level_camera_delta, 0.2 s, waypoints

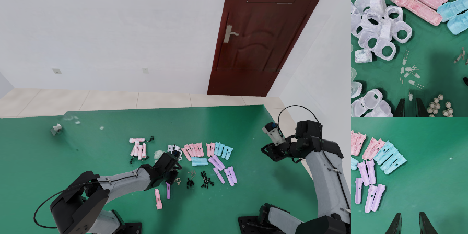R 405 609 366, -22 83 52, 92 0 39, 23. L -20 771 333, 29 84 45, 85 -1 -52, 15. Camera 807, 0 73 68, 100 0 0

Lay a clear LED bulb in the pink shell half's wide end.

R500500500500500500501 L500503501500499500499
